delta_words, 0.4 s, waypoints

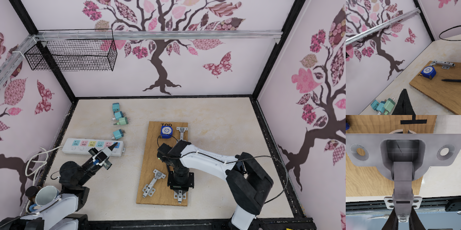R 25 814 254, -2 96 -28, 100 -1 -8, 16. L -241 676 399, 64 -9 76, 69 52 -51, 0. Camera 883, -1 77 63, 100 1 0

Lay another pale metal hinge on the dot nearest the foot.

R right 3 up 5 away 1 ccw 1 close 16 L right 0 tipaway 0
